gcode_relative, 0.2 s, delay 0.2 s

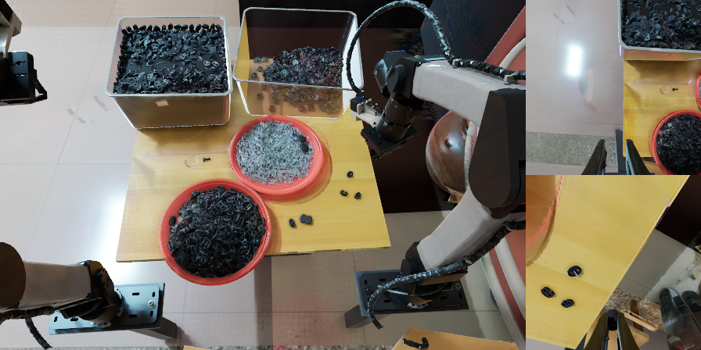R 290 -281 72, 0 0 -100, 45 -90 0, 10. L 277 347 314, 48 -1 -88, 2 -100 2, 20. Camera -121 5 714, 50 -3 -87, -6 -100 0

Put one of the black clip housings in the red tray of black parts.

T1 G91 G1 X-9.0 Y21.6 Z4.9 A0.0 B0.1 C-0.1 S7.1
T2 G91 G1 X0.0 Y0.0 Z0.0 A0.0 B0.0 C0.0 S20.5
